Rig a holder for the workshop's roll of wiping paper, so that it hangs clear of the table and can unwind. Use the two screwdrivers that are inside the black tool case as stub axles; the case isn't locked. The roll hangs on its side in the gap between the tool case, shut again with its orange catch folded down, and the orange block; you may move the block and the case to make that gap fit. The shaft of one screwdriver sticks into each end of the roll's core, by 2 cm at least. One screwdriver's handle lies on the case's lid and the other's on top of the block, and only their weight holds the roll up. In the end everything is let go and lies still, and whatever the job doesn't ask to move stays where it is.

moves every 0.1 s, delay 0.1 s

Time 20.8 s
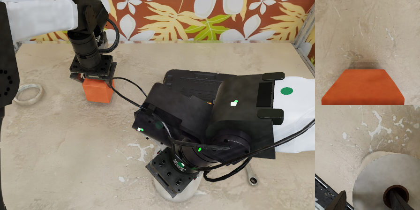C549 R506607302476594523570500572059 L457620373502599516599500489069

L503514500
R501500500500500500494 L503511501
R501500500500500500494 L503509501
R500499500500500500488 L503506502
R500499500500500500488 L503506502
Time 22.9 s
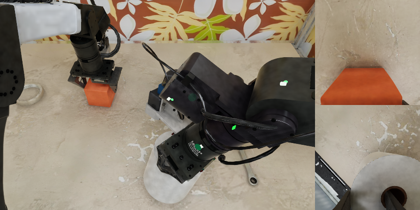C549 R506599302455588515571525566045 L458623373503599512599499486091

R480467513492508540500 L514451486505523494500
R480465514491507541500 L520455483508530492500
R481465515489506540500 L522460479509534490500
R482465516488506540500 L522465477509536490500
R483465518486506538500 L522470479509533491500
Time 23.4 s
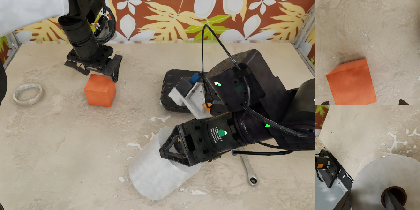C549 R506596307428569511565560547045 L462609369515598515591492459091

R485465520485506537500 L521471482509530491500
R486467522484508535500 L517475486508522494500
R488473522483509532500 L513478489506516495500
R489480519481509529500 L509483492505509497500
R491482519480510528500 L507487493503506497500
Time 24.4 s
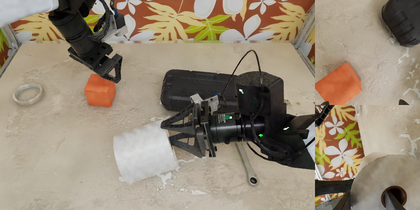C549 R505601319406531513528593477045 L467601365528595516573490433091

R496486514483511523500 L503493496
R497491511487509521500 L501498498
R497493510491508518500 L500502499
R498498509498506514500 L499503499
R498502507504503510500
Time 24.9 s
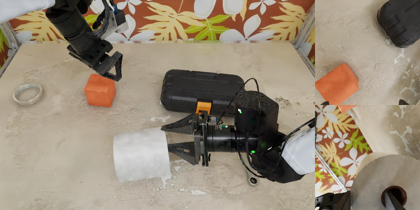C549 R505610321404523517511584447045 L468599364530594517572490432091

R499501505506502507500
R499500504506501505500
R500497503505501504500
R501496502505502503500
R502496502504502502500
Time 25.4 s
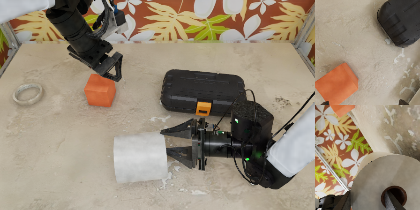C549 R504614322404520518507584446045 L468599364530594517572490432091

R502496502504502502500
R501495502504501502500
R501495502504501502500
R501495502503501501500
R501495502503501501500
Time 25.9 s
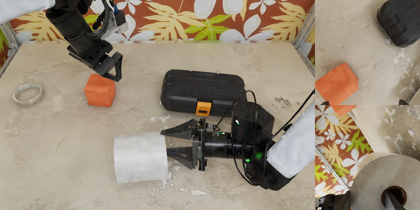C549 R504614322403519518507584446045 L468599364530594517572490432091

R500496502503501501500
R500496502
R500496502
R499496501
R499497500
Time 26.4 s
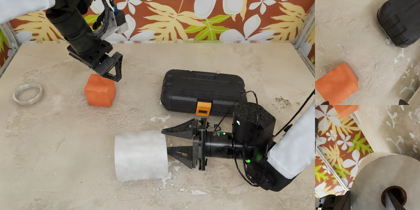C549 R505614322404519520506585448045 L468599364530594517572490432091

R499497500
R499497500
R499498500
R500498500
R500498500
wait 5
R499498499
hold
R499499500
R499501500
R499501500500500500514
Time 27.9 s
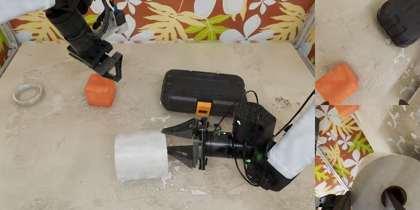C549 R505614323404518520505585448045 L468599364530594517572490432091

R499501500500500500512
R500502500499500500508
R500504500
R500505499
R500505500
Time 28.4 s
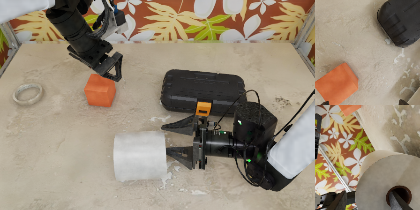C549 R504612323403516520504586450057 L468599364530594517572490432091

R500506500
R500506500
R500505500
R500506500
R503505498498499499500
R506504497
R509502496499498499504
R511502495
R514502492499498499506
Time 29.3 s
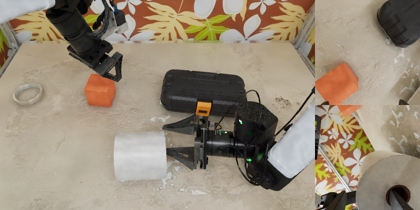C549 R506613323403517520504586449060 L468599364530594517572490432091

R516501490499497499500
R522504491500498497505
R526508493499498494500
R526515496501500487500
R524521498502501480500
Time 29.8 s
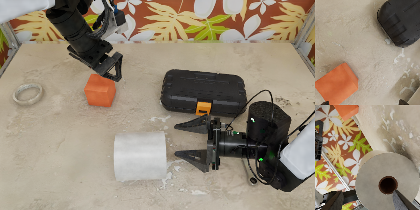C549 R513614323404519521506585448067 L468599364530594517572490432091

R521523498506502474500
R520525502507503470500
R521525506510505467500
R522525508511505464500
R524523508512506462500
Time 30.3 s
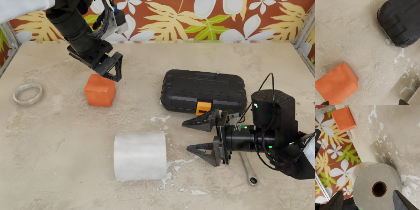C549 R519615327413539529526588459067 L468599364530594517572490432091

R523520508513505462500
R523517508514505462500
R524515510515506462500
R524512510515506462500
R525509512516506462500
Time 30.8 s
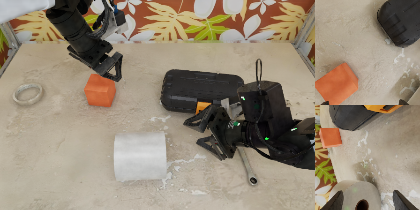C549 R524618331435562544557578473067 L468599364530594517572490432091

R525506512516506463500
R525504512517507463500
R525505512516507463500
R525506512516507463500
R525506512516508462500
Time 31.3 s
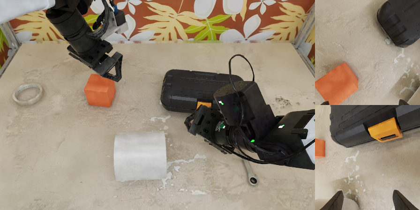C549 R527618335460570559579559483067 L468599364530594517572490432091

R525504511516508463500
R523502511516507463500
R522500511516507464500
R519501509514506467500
R517502506513505470500
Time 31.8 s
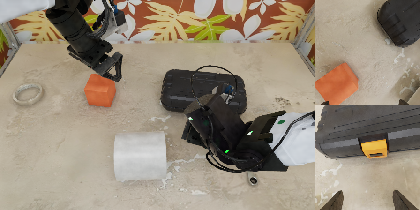C549 R530621339494566575596524487067 L468599364530594517572490432091

R513503503509503477500
R509504501506501482500
R506500501504501488500
R505497501503501492500
R505496500502501494500
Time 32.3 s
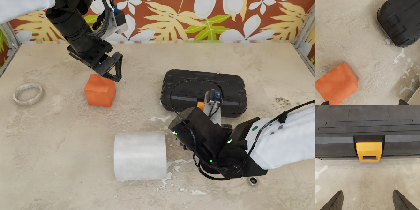C549 R532623340508560579599505487067 L468599364530594517572490432091

R505497499502501495500
R505498499501500495500
R505498498501500495500
R504498498501500495500
R504499498500500496500
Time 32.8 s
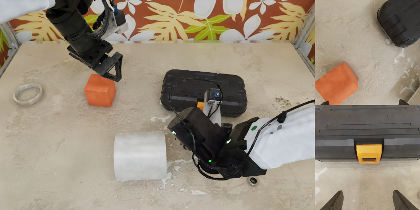C549 R532623340509559580599503487067 L468599364530594517572490432091

R504500498
R503500499
hold
hold
hold
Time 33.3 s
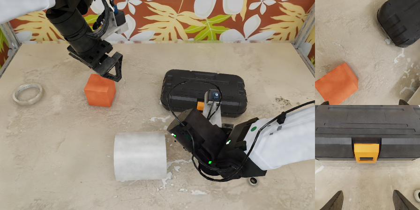C549 R533623340511559580599499487067 L468599364530594517572490432091

hold
R499499501
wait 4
R496504506500499502500
R493509511499498504500
R494515514498498503495
R497521515497499502495
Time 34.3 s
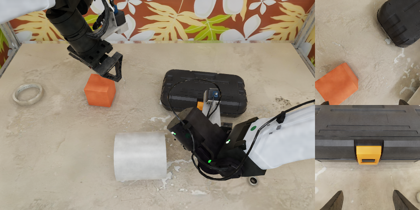C549 R532623341510558581599501487066 L468599364530594517572490432091

R498520515497498501495
R498517514497498501500
R498512515498498501500
R498510515
R501509514498499500500
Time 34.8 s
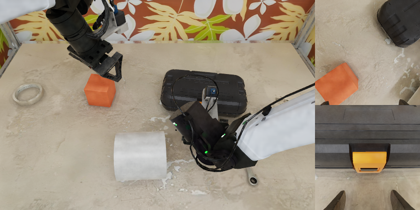C549 R533627347510560580599500487061 L468599364529594517572490432091

R503510513
R502510508
R500510504
R498509501
R498509500
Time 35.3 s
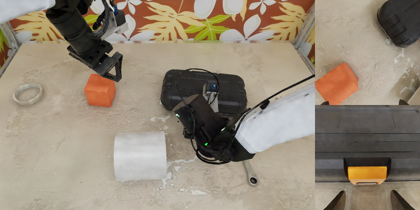C549 R534628351511560579599500486061 L468599364529594517572490432091

R498509500
R498509500
R499507500
R499504500
R500501501
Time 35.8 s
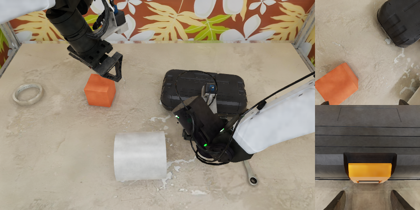C549 R534630351510561579599500487061 L468599364529594517572490432091

hold
hold
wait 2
R500500502
R500500505
R501500507
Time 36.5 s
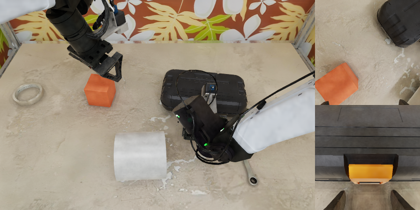C549 R534630351510561579599500488061 L468599364529594517572490432091

R502500508
R502500507500500500494
R501499507500500500494
R500499506500500500492
R500499505500500500494
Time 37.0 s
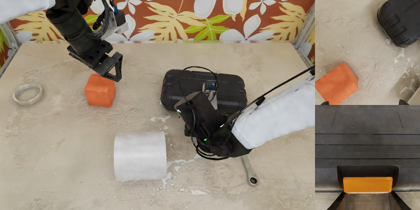C549 R535631354510562578599500487054 L468599364529594517572490432091

R500498505501500501492
R500496506501501501495
R500496506502501501488
R499495505502501501488
R499495505502501501488
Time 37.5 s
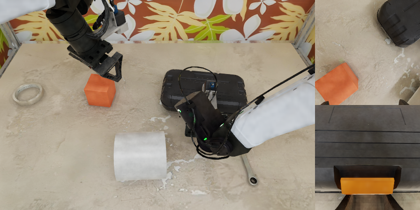C549 R535631354510563577599499488039 L468599364529594517572490432091

R502495505502502500488
R502495505502502500494
R501495505502501500494
R501495505502501500494
R501495504502501500504
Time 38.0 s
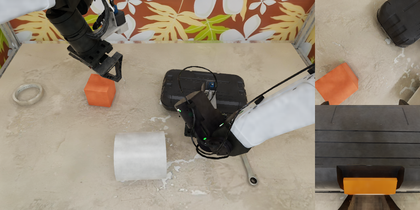C549 R535631354510563577599500488036 L468599364529594517572490432091

R501495504
R501495504
R503496498502503500500
R505496491502504500500
R504496481502504500500
R502497472502504500500
R503500466500503499500
R501503461497500497500
R501497468488498498500
R503493474481497498500
R503485480477497499500
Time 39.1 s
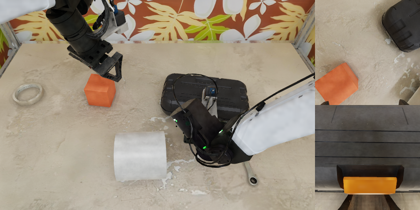C549 R534631348511565575599500485036 L468599364529594517572490432091

R503480482476496499500
R502477485476496500500
R502474489478496500500
R502474497484497501500
R501474503489498502500
